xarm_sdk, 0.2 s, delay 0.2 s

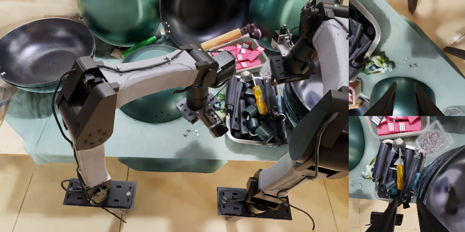R 316 -289 194, 21 -3 -98, 21 -98 7, 39. L 221 -50 113, 2 -7 -100, -64 76 -7, 36. Camera -123 -7 711, 50 4 -86, 6 -100 -1
right.set_servo_cartesian([316.4, -289.1, 194.2, 175.7, -11.5, 12.7])
right.set_gripper_position(364)
left.set_servo_cartesian([221.2, -50.1, 112.6, -176.2, -1.8, -140.0])
left.set_gripper_position(334)

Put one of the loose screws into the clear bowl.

right.set_servo_cartesian([316.0, -288.4, 199.4, 175.9, -12.5, 13.2])
right.set_gripper_position(371)
left.set_servo_cartesian([217.8, -61.6, 63.5, -179.3, -0.2, -153.5])
